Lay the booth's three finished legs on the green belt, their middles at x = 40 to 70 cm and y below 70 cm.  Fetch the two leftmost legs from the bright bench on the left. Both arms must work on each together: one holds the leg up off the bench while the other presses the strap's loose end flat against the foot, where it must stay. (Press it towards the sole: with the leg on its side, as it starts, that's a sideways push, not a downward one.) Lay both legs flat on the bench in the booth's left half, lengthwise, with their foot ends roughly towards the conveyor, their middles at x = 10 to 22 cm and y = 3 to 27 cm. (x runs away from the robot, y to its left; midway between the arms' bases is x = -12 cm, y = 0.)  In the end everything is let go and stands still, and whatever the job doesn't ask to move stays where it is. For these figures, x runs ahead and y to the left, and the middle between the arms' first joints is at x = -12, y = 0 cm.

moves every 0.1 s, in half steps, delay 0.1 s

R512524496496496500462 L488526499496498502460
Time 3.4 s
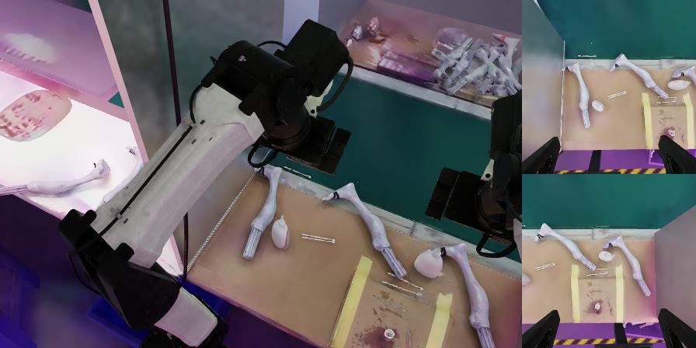C551 R573632334522589541588499453095 L513628364524587544589499454095

R523548493491494500462 L479552497493496504460
R538584487486488498480 L462592495489492505470
R546598485487482497500 L453606495489490505490
R552606487491476496500 L449614497492488502495
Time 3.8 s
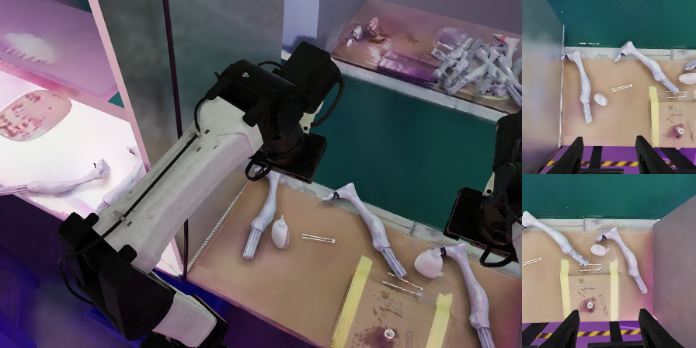C551 R578643332521592533588496453058 L509640363518591538590500457049

R555604492496472493500 L453614501494490501500
R555604499501468493500 L457614504497490499500
R555602503503466492500 L460614505499490498500
R556598505504466491500 L461610507501490497500
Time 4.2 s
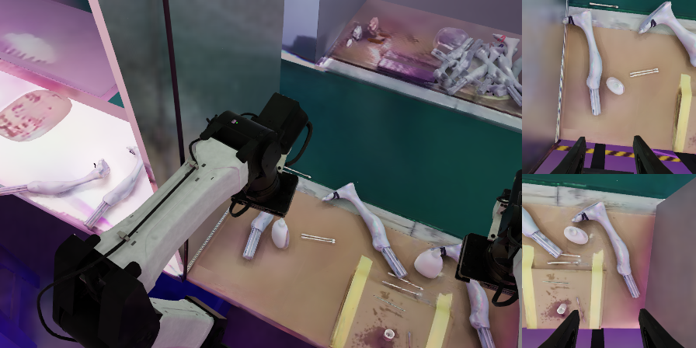C551 R587664326518595524592492461058 L499662361511594532593502464046

R555594506506466490500 L462608508503490496500
R547580510506470490500 L470586511505494497500
R539568511507474492500 L479568511507496496500
R524534517508478494500 L494530514509500495500
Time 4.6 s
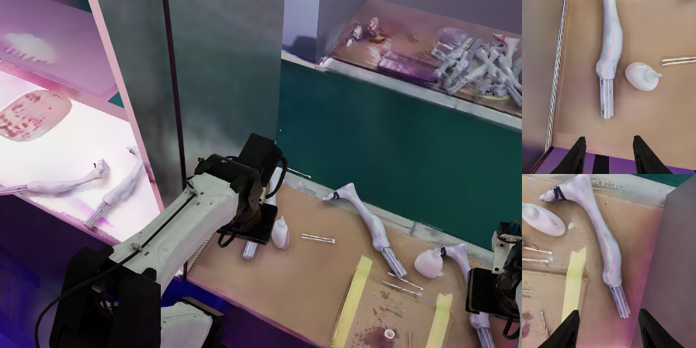C551 R595681323518595525595490471058 L491681359507596529596502471046

R514512518507484496500 L500506513509500495500
R505500518505488497500 L504492512507502496500
R499500512504492500500 L500494504
R496502506 L498496501
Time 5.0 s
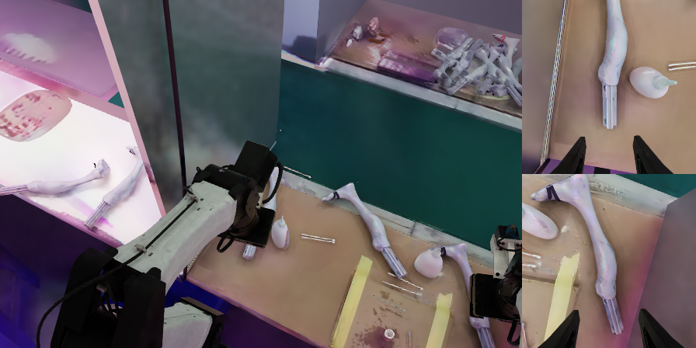C551 R597683324519594528596488477058 L491684361508595532596502471046

R496502505 L499496498
R496504502
R497504499
R499504498
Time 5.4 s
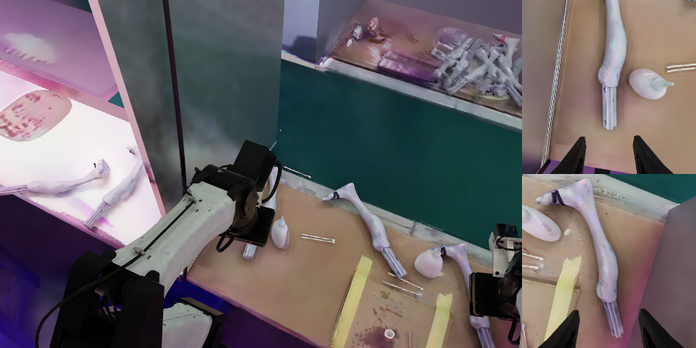C551 R597683325518594530597488479058 L491683361509594533596501470046

R499504498
hold
hold
hold
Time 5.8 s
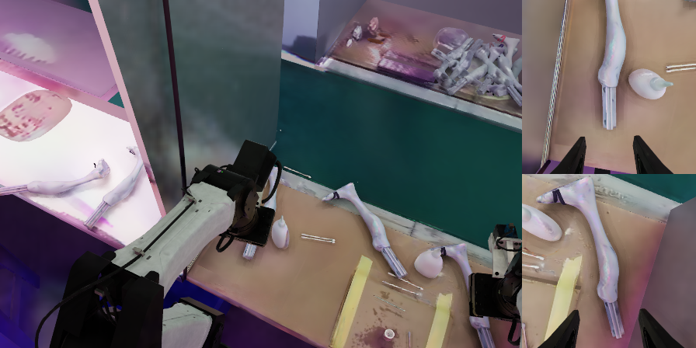C551 R597684325517594530597489479058 L491683361509594533595501470046

hold
hold
hold
hold
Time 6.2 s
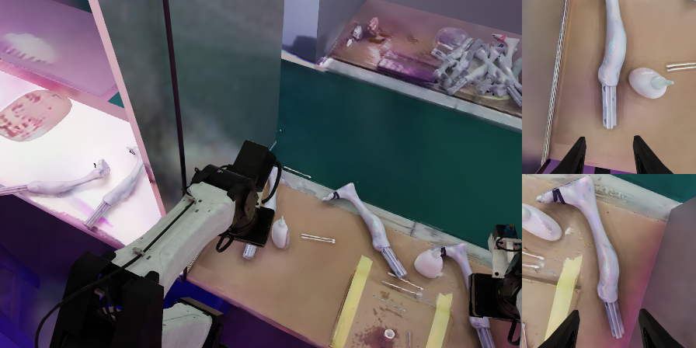C551 R597684325517594530597489479057 L491683361509594532595501470046

hold
R506524508 L502526508
R511548517 L506552517
R515570526 L509574527
R521572532 L513580538
R523556536506502495500 L516562544507498496500
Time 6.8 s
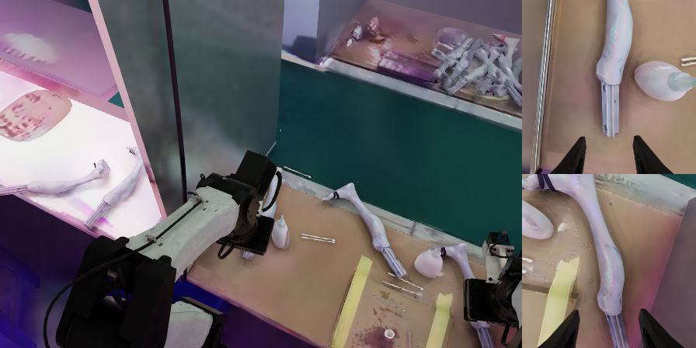C551 R597693326515595526597491479057 L491692360507596528596502470046

R523540536508502494500 L519546546511500495500
R520526530508502494500 L517528543512500494500
R515518526506502495500 L514522536511500495500
R511510517504502495500 L510512524507500496500
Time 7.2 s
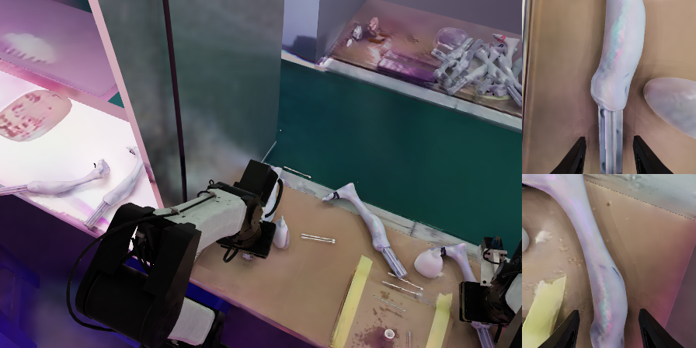C551 R600701329516595527597490479057 L492701364507595529596502471046

R505502511 L507506519505500497500
R502498508 L506502512
R500498504 L505502509
L503504505
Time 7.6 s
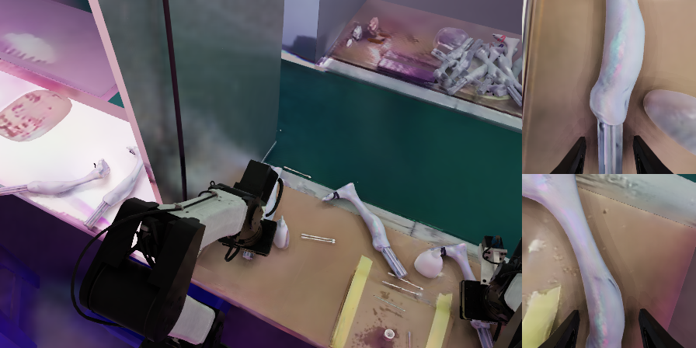C551 R601702331517594529597489479057 L493701366508594532596501471046

L503504505
L502504504
L502502504
hold
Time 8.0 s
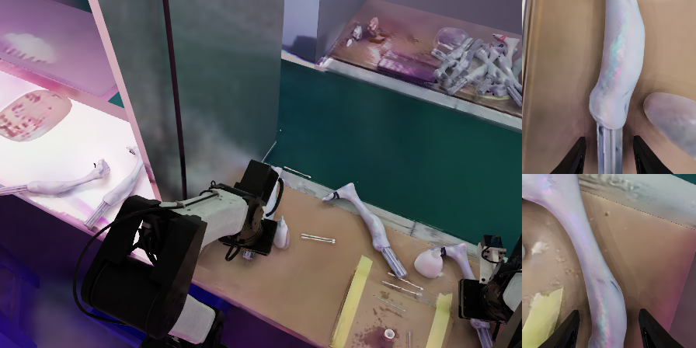C551 R601702331517594529597490478057 L493702367509594532596501471046

hold
hold
hold
hold
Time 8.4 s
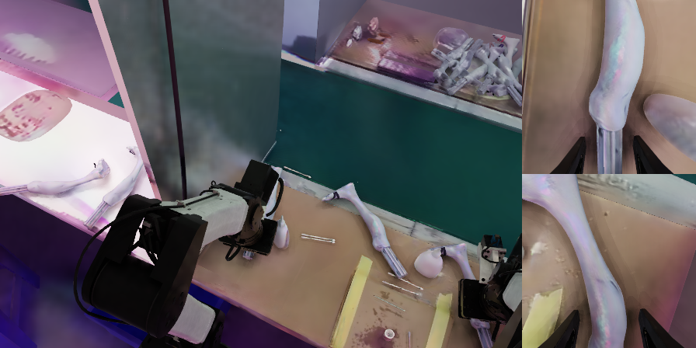C551 R601702331517594529597489478057 L493702367509594532596501471046

R500500500500500500460 L500500500500500500460
R500500500500500500460 L500500500500500500460
R500500500500500500462 L500500500500500500475
R500500500500500500473 L500500500500500500485
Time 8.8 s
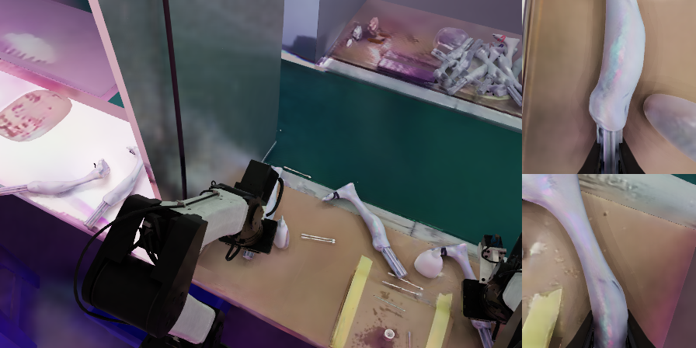C551 R601702331517594529597489478028 L493702367509594532596501471016

R504480503500500500473 L500478500500500500485
R505460506500500500473 L500458500500500500485
R517426534 L499414512500510500490
R532396562500498500490 L499374525502518499490
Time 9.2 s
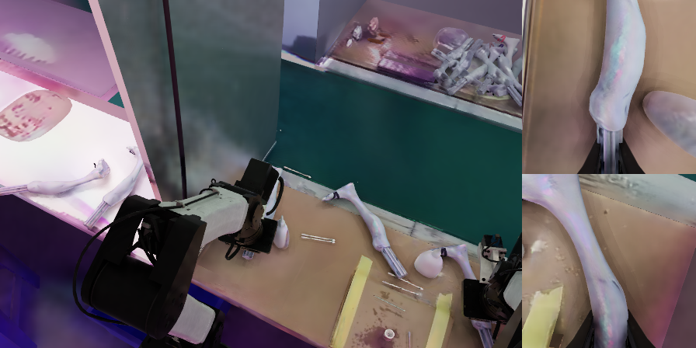C551 R601701331516595527597490478027 L493700366508595530596501470016

R546404600499496503490 L523378567503520501490
R547440611490494507490 L545408589498518505490
R539486603482492514490 L566462603491512509490
R536502596480492514490 L571496608487504509490
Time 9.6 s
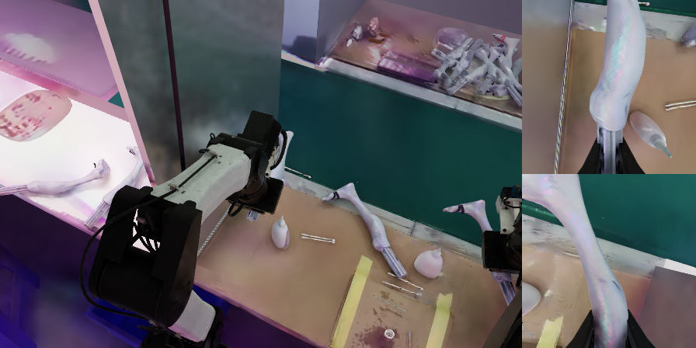C551 R610687349517594529597489481027 L497683380510594532593502465016

R536502594485490510490 L578506613492498506490
R540496596490490507490 L578502622497494504490
R536500594495488503490 L578502626503488501490
R535504590496486502490 L576506627504486500490
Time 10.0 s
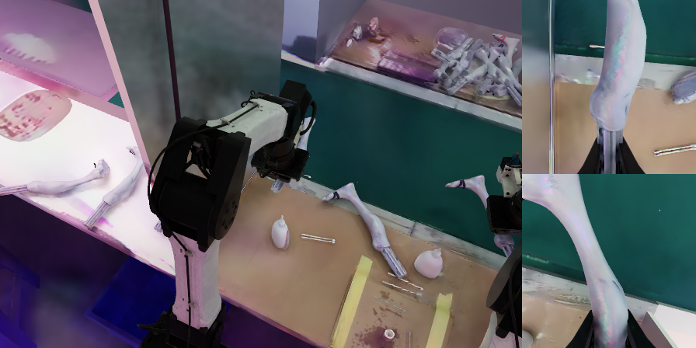C551 R618688367512596524598491484027 L510686399508597524593502462016

R534514584500484500490 L573518622505484497490
R536520585501484497490 L572528620505484497490
R531538574503484496490 L559544598505486497490
R527552567504484495490 L550556580505488497490
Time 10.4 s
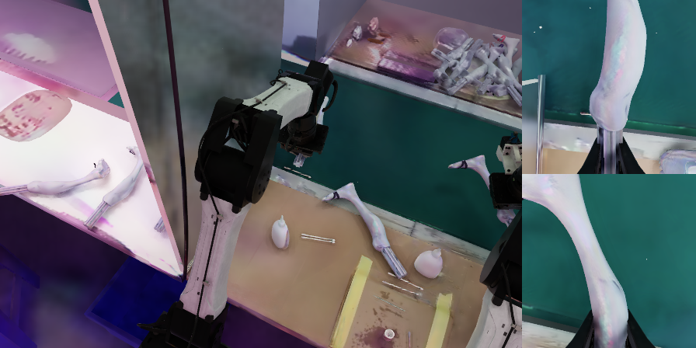C551 R625691381513596526599490488027 L522690418509596526594500466016

R509560536502486499490 L526556543504492498490
R503554519502490499490 L518548527504494500490
R501536511504492498490 L512530519508494498490
R503526514508494498490 L510524515508496498490
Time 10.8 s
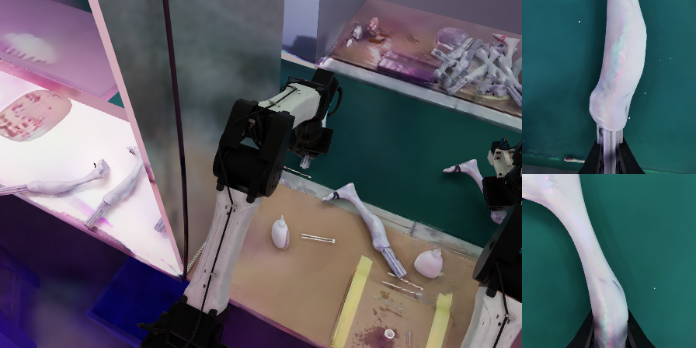C551 R628702388512596525599489493027 L527701427509596526595500469016

R505508515507494496490 L507520510506496499490
R503500510505494497490 L507514505
R503498505504496498490 L505510502
R503498505 L505510502
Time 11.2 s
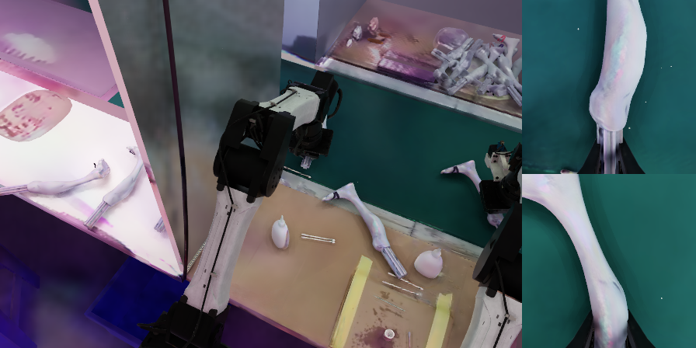C551 R628705389513595527599489493027 L527703428510595528595499470016

R503498505 L504510500
R503498505 L504508500
R502498504 L503508501
L500506500
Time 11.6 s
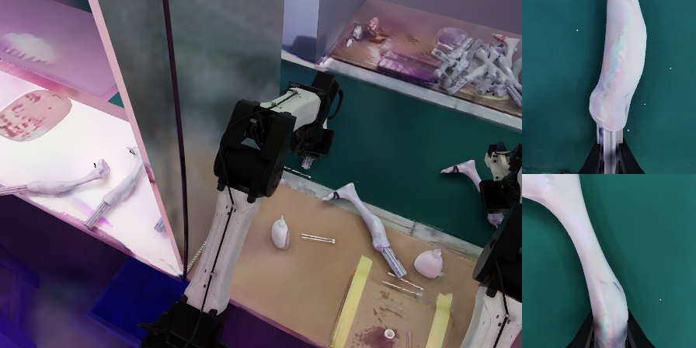C551 R628705389513595528599488494027 L528703428510595529596499470016

L497506499
L496504497
L496504497
L496502497
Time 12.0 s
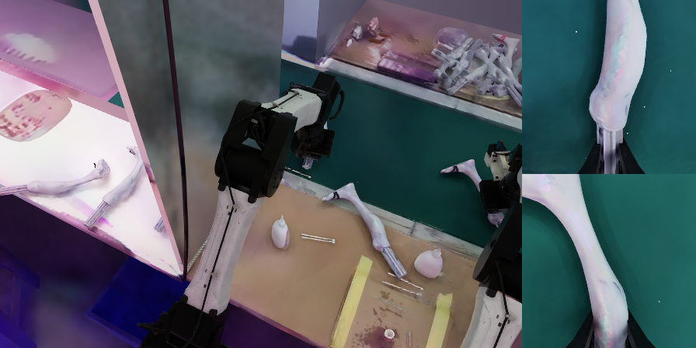C551 R629705390513595529599488495027 L528704428509595530596500471016

L496502497
L496502497
L496502497
L498502496
L498502496
L496502497
R497498499498500501526 L498502496498500501526
R497498499498500501526 L498502496498500501526
R495480494500500500523 L497480490498500501521
R495462487 L495456487
R486422473 L489412465
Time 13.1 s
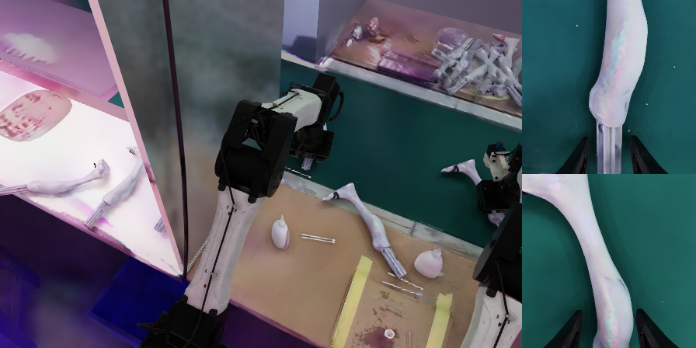C551 R628705389512595528599489495052 L527704427508596528596500471040

R479376468501498497500 L484366447504502495500
R442366462504494500505 L475342416510504488516
R408384459505488504505 L471336394514506479516
R370430456504482507500 L467364373516508474509
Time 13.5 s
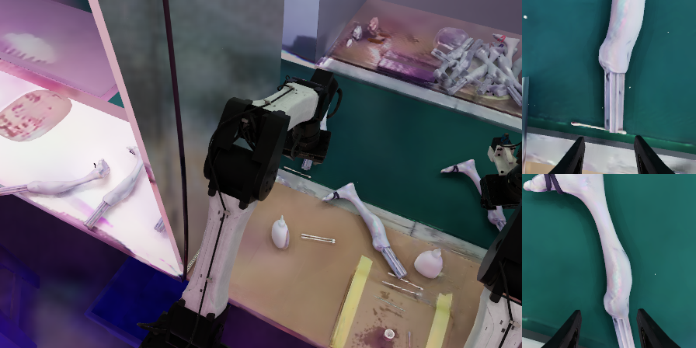C551 R623692383510595528600491497055 L522693416507597525596501471052

R354462469506478508500 L470392370517510471500
R355484475511478508500 L471412373521510467500
R366484483517482507500 L475418376526512462500
R373478488525484505500 L476418378531512460500
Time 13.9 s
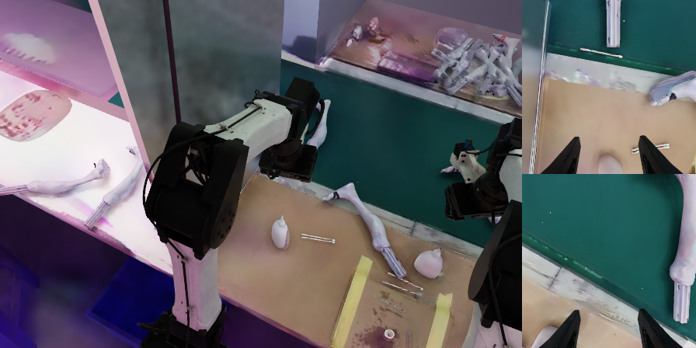C551 R597689374499596527599498510056 L513681391515595527595493470056

R374474490530484505500 L478418381535514458500
R374472495532484506500 L478422386536514457500
R377474497535484507500 L475430389535514458500
R401476503532488506500 L469438395534512460500
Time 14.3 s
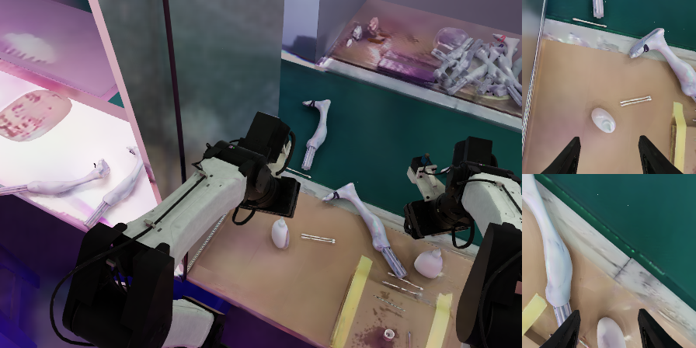C551 R575689367491594534598502522056 L505672369532586539592482465056

R420478507528492506500 L465446392531512464500
R460476518521498503500 L451452390533506472500
R484478522516502501500 L438458388532502479500
R500480522513506500500 L418462391534482501500
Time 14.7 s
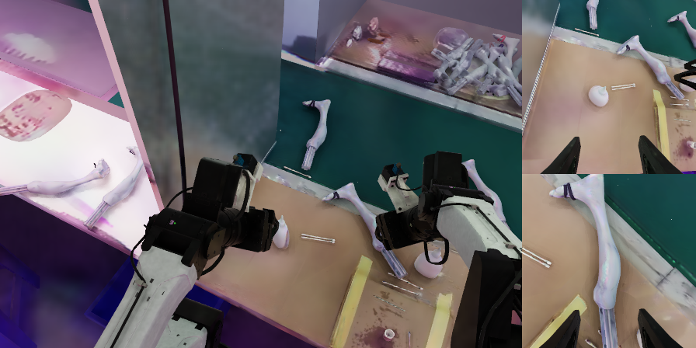C551 R562688365485590541596503529056 L496664353545570556589473463056

R502484517511506499500 L408470394531466520500
R502484513508504498500 L407474410520452530500
R502482513506504499500 L393472435510434533500
R501484511506502499500 L387482459498420530500
